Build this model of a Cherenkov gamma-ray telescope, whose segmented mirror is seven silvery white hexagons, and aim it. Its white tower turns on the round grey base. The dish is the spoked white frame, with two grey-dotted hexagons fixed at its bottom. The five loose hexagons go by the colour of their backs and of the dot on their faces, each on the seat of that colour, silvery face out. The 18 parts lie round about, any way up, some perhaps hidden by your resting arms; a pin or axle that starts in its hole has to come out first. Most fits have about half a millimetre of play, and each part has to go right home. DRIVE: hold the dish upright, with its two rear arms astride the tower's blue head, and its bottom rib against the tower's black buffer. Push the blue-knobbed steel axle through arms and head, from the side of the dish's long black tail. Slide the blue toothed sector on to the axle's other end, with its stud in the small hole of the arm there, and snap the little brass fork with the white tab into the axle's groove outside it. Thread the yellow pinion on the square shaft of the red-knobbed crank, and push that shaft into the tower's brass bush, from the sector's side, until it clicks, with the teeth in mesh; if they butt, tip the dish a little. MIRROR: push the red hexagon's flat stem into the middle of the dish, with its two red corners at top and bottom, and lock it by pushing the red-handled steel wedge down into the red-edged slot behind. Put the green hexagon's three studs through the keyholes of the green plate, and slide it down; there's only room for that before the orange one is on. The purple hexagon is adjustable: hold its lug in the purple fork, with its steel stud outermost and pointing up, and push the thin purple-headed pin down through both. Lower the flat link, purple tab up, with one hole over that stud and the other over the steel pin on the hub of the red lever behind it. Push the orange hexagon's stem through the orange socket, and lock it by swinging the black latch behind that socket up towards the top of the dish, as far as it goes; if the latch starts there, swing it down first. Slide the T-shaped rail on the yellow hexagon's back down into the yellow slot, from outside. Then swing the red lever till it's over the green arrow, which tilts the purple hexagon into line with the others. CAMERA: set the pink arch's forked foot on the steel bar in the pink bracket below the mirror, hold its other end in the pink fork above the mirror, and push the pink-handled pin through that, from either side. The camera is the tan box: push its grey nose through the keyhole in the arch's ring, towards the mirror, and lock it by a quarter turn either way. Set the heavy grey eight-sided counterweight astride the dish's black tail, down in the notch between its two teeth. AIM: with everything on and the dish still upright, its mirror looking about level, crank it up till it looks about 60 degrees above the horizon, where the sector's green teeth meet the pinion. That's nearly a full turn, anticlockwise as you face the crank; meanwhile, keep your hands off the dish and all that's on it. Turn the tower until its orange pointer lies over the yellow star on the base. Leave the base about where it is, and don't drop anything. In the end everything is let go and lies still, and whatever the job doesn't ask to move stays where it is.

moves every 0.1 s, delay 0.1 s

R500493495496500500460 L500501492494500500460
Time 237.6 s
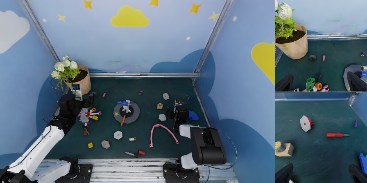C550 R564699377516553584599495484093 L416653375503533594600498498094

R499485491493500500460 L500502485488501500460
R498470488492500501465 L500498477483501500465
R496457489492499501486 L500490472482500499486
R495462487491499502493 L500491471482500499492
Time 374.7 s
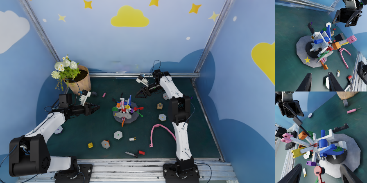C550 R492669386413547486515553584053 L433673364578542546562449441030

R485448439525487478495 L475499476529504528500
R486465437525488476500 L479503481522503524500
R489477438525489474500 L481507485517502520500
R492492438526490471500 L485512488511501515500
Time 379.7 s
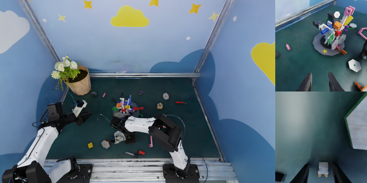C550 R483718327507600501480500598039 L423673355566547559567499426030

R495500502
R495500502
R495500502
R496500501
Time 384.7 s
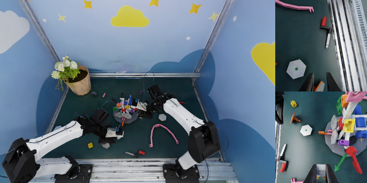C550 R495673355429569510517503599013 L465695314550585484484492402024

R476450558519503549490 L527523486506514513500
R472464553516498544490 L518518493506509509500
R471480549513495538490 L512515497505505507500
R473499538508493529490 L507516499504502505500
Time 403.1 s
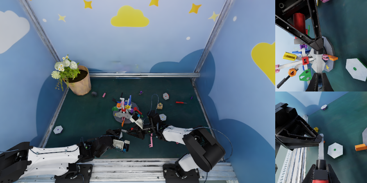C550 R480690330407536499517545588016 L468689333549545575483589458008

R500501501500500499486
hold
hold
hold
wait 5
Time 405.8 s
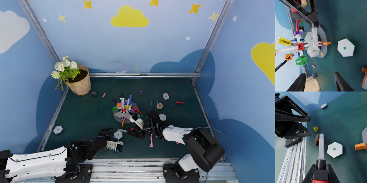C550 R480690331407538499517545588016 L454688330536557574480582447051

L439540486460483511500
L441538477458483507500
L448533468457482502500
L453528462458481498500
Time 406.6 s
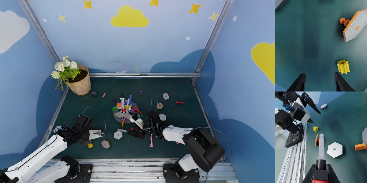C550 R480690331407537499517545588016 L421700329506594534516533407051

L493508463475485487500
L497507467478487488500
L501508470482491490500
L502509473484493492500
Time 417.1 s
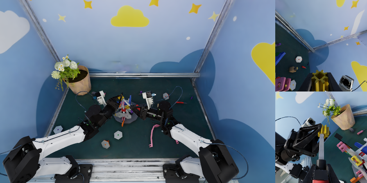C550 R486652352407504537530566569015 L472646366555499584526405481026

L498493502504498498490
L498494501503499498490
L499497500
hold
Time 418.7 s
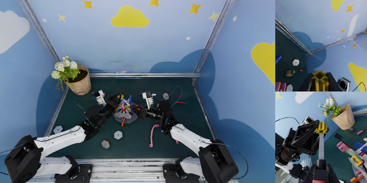C550 R486652352407504537530566569015 L472644367553494585524405478026

L503500497
L502500498
L502501498
L502500498
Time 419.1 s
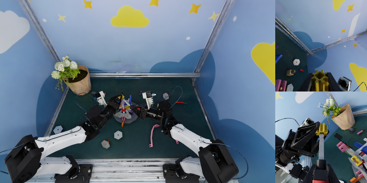C550 R486652352407504537530566569015 L473645366552495585524405479026

L503499498
L503498497
L504499497
L505499496
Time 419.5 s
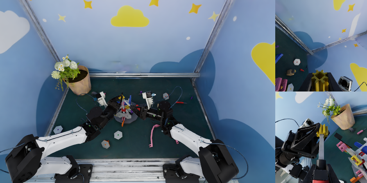C550 R486652352407505537530566569016 L474646365552495585525405479026

L505500496
L504500497
L502500498
hold
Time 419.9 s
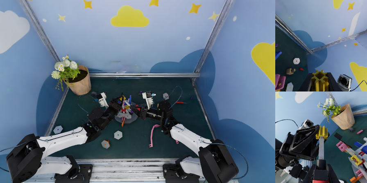C550 R486652352407505537530566569016 L475646364552495585525405479026

hold
hold
L503500497501501500490
L505501495502502500490
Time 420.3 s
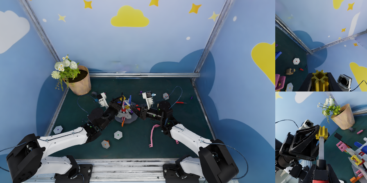C550 R486652352407505537530566569016 L475646364552494585524405479026

L507503494
L507503494501500500490
L508503493
L507503493
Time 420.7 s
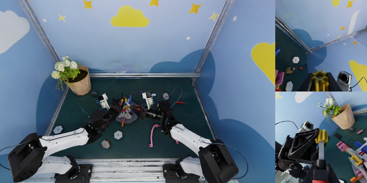C550 R486652352407505536530566569016 L477647362553494584524406477026

L507503493
L506503494
L507503494
L506502495
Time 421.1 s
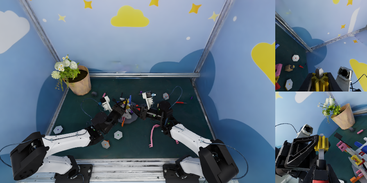C550 R486652352407505536530566569016 L481649359553494584525406477026

L504501496
L503501497500500499490
L504502497
L506503496
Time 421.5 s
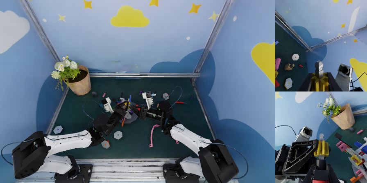C550 R486652352407505536530566569016 L482649358553493585524406477026

L506503495
L503501497
hold
hold
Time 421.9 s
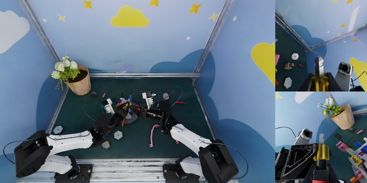C550 R486652352407505537530566569016 L483650357553493585524406477026

hold
L501501499499501500514
L501501500499501500509
L501501500500501500508
L500501500
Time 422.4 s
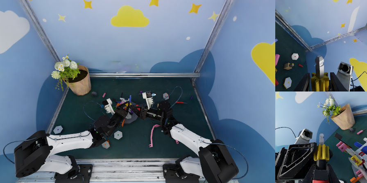C550 R486652352407504537530566569016 L483650357553493585524406477035

L500501500
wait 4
L498500497
L496500494
L491501487499500500500
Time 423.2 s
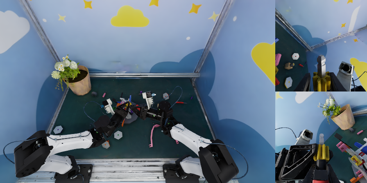C550 R486652352407505536530566569016 L483651356553494585524406477035

L488500481
L481502477499500504500
L477503478499499507500
L465516475498502522500
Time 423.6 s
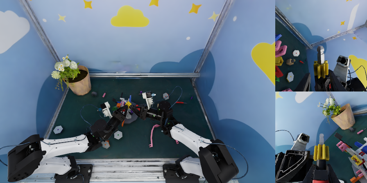C550 R486652352407505536530566569016 L480651350555494583524406477035

L457529472497506537500
R508506502501500495490 L450534472497512547500
R516512505502499491490 L450538474497518552500
R521522514505499484490 L453541476496525553500
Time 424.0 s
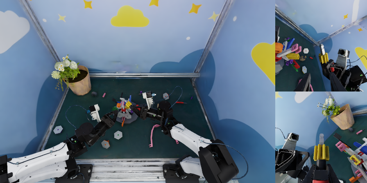C550 R487653353407506537532565569016 L465651343558505581545415473035

R520527519507497479490 L459535474495531550500
R517533522509493476490 L455523482503536546500
R516542523507491475490 L452516488510541542500
R516549521507488475490 L446522500515538538500
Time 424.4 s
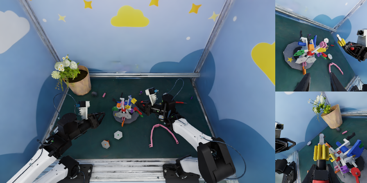C550 R495657362410519540544552574016 L444657344560533573575444464035

R516549519508486476490 L449524507519536533500
R515548518509484478490 L464522509522534527500
R516546518510482480490 L475514511526530523500
R515547518511480483490 L490506511525525520500
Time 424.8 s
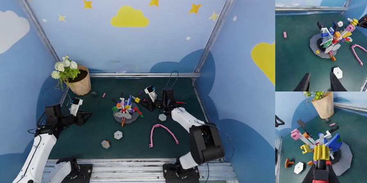C550 R500670373414536536548533581015 L423669351561549562579472445035

R514548517512479485490 L499499512524519518500
R511550516512478488490 L504499510518514512500
R509551515512477490490 L506502508512509508500
R501552515511477493490 L507502503507507504500
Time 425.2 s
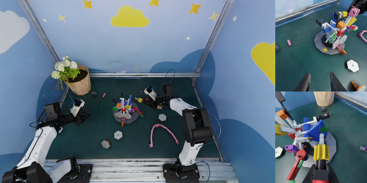C550 R506685384416547528538513591015 L421673355563548560571494430035

R495553514510478495490 L506501500504504502500
R484541506507482498490 L503499500503502501500
R476527500505487500490 L503498499
R474511494501491502490 L503498499
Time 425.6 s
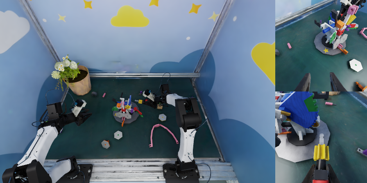C550 R506700392417551520523499597015 L422674356564548560569499427035

R472502494500493503490 L502498498
R481502494498496502490 L502498498
R490505493496498502490 L501498498
R496507492494499502490 L501498499
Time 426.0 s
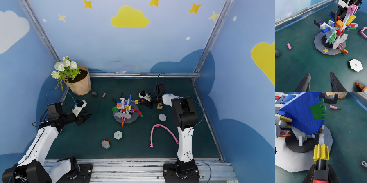C550 R499700393415550518517493598015 L422674356565547560568500427035

R497508492493499501490 L501499499
R497509491492499501490
R497509490492499501490
R498508491492499501490
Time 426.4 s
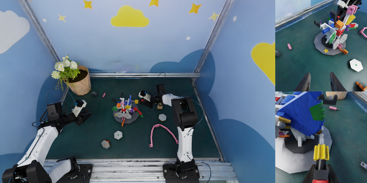C550 R499701393415550518517494598015 L422673356565547560568500427035

R498505492494499501490
R497502494496499501490
R497499496
R498498498
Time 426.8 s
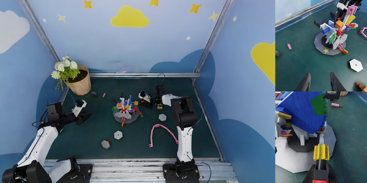C550 R498702391415550516517499599015 L422673356565547560568500427035

hold
hold
hold
hold
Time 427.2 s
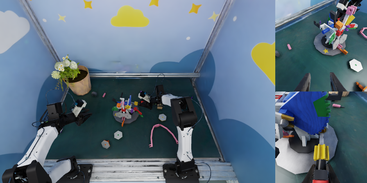C550 R498702391415550515517500599015 L422673356565547560568500427035

R498499501
R496499501
R496499501
R497499502
R498499503
R499499503
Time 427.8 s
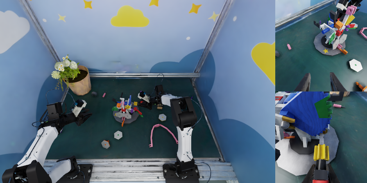C550 R497702390414550514516501599015 L422673356565547560568500427035

R499499503
R499499503
R499499503
R500500502
hold
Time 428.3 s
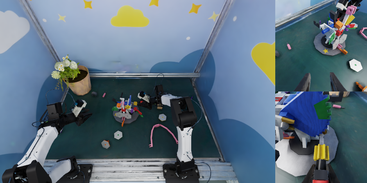C550 R497702391414549514516500599015 L423673356565547560568500427035

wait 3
R499501501
R498501501499500500490
R497501502
R496501502
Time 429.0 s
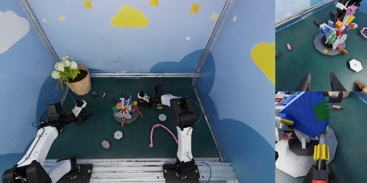C550 R496701391414549515516499599015 L423673356565547560568500427035

R496502500
R496502500
R496502500
R496502501
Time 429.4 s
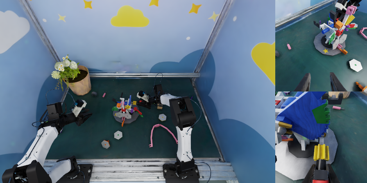C550 R495701391414549514516500599015 L423673356565547560568500427035

R496502501
R496501502
R495501502
R494501501
